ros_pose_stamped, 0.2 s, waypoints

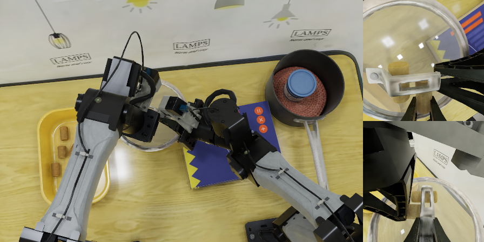R 298 29 165, 49 79 -36, 85 -53 0, 18. L 279 68 166, 5 -28 -96, -50 -84 22, 17. Camera 59 24 1056, 24 -4 -97, -16 -99 0
right_pose: {position: {x: 0.2975, y: 0.0286, z: 0.1649}, orientation: {x: -0.721, y: -0.401, z: -0.492, w: 0.276}}
right_gripper: {position: 0.0179}
left_pose: {position: {x: 0.2793, y: 0.0676, z: 0.1662}, orientation: {x: 0.957, y: -0.254, z: 0.059, w: 0.131}}
left_gripper: {position: 0.0173}

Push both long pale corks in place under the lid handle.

right_pose: {position: {x: 0.2975, y: 0.0286, z: 0.1653}, orientation: {x: -0.721, y: -0.401, z: -0.493, w: 0.276}}
right_gripper: {position: 0.0000}
left_pose: {position: {x: 0.2795, y: 0.0678, z: 0.1666}, orientation: {x: 0.956, y: -0.255, z: 0.059, w: 0.132}}
left_gripper: {position: 0.0000}
